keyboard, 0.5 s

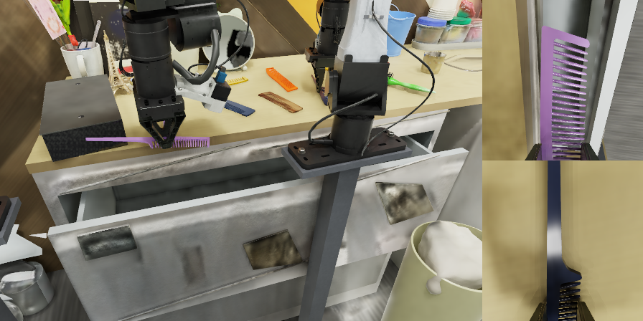R 200 289 735, 0 100 1, 100 0 2, 23. L -131 268 464, -3 99 10, 33 10 -94, 30. Camera 302, 0 56 83, 100 1 0

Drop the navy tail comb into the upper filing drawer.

R> r3 x23 L> a2 f45 i2 j1 z18
